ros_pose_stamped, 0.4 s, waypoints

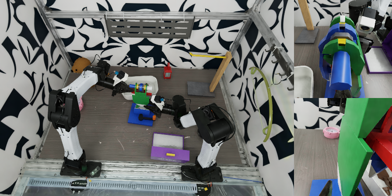R 319 -18 150, 28 95 -11, 95 -26 15, 24. L 357 66 224, -11 -94 -32, -99 12 -1, 0. Camera -169 -36 925, 56 2 -82, 4 -100 0
right_pose: {position: {x: 0.3192, y: -0.0181, z: 0.1496}, orientation: {x: -0.563, y: -0.490, z: -0.561, w: 0.358}}
right_gripper: {position: 0.0241}
left_pose: {position: {x: 0.3575, y: 0.0661, z: 0.2242}, orientation: {x: 0.535, y: -0.611, z: 0.390, w: 0.435}}
left_gripper: {position: 0.0000}

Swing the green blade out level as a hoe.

right_pose: {position: {x: 0.3219, y: -0.0121, z: 0.1532}, orientation: {x: -0.561, y: -0.487, z: -0.562, w: 0.363}}
left_pose: {position: {x: 0.3599, y: 0.0671, z: 0.2146}, orientation: {x: 0.540, y: -0.613, z: 0.386, w: 0.429}}
